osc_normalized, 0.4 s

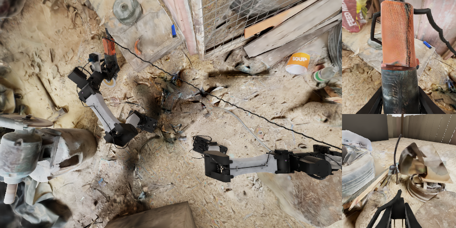R 197 -673 328, 41 -89 -18, -91 -42 1, 21. L 259 418 264, 88 -2 -47, -2 -100 0, 52. Camera 158 -122 1091, -5 17 -98, 34 -92 -18

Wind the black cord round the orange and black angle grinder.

[0.003, -0.002, 0.002, 0.004, 0.000, 0.001, 1.00, 0.001, 0.005, 0.001, 0.002, 0.001, -0.003, 0.78]
